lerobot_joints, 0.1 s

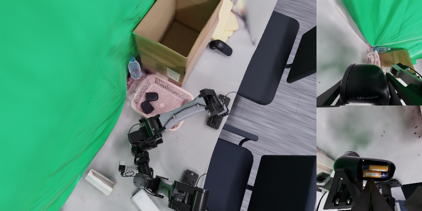R joints 49 115 104 -68 -11 92, 253 119 132, -3 27 -96, -67 -72 -18, 0. L joints 10 85 11 54 52 -61, 306 153 99, 70 -67 -23, 1 -32 95, 76. Camera 171 189 1200, 12 -25 -96, -90 -44 0
{"right_j1.pos": 49.4, "right_j2.pos": 115.3, "right_j3.pos": 104.0, "right_j4.pos": -67.6, "right_j5.pos": -10.7, "right_j6.pos": 92.1, "right_grip.pos": 0, "left_j1.pos": 9.5, "left_j2.pos": 85.3, "left_j3.pos": 11.2, "left_j4.pos": 53.8, "left_j5.pos": 51.7, "left_j6.pos": -60.8, "left_grip.pos": 82}

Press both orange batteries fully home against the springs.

{"right_j1.pos": 50.3, "right_j2.pos": 115.2, "right_j3.pos": 97.5, "right_j4.pos": -61.2, "right_j5.pos": -8.5, "right_j6.pos": 93.5, "right_grip.pos": 0, "left_j1.pos": 9.6, "left_j2.pos": 86.0, "left_j3.pos": 11.4, "left_j4.pos": 55.4, "left_j5.pos": 53.3, "left_j6.pos": -61.3, "left_grip.pos": 38}
